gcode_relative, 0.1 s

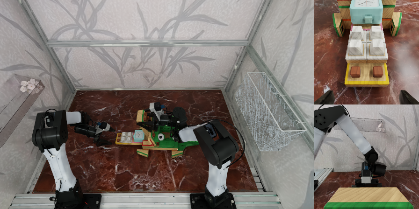R 318 26 241, 4 99 11, 100 -4 -1, 63. L 324 206 47, -4 -88 -48, -100 4 0, 79. Camera -130 -57 876, 64 0 -77, 0 -100 -1

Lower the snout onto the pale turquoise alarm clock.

T1 G91 G1 X1.3 Y8.6 Z-5.2 A-3.5 B0.2 C-0.1 S60.6
